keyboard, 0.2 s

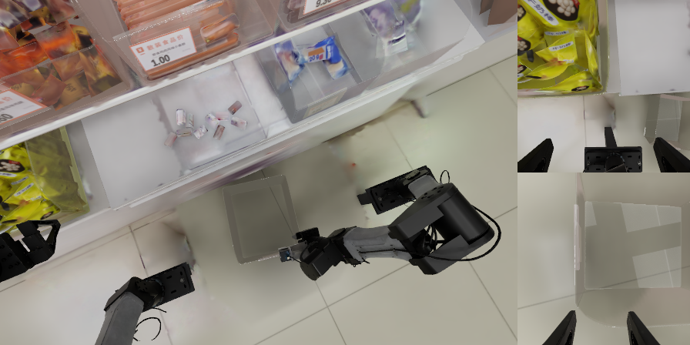R 129 848 -71, -43 90 -1, -20 -9 98, 48. L -411 441 -23, -15 88 44, 93 -3 38, 95. Camera 625, 0 98 20, 100 0 0

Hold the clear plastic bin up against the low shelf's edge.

R> a6 f20 s17 q2 x1
